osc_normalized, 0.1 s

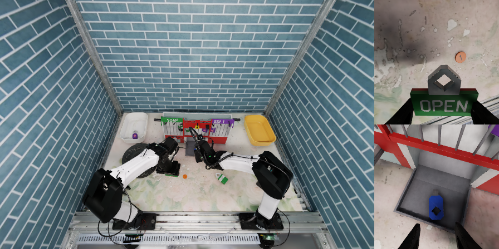R 356 -24 67, 67 20 -71, 30 -95 1, 45. L 214 133 90, 2 -23 -97, -21 -95 22, 71. Camera -126 60 893, 64 -1 -77, 0 -100 1

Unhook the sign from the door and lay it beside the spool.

[0.000, 0.000, 0.000, 0.000, 0.000, 0.000, 0.04, 0.007, 0.010, -0.058, 0.047, 0.010, 0.060, 0.34]
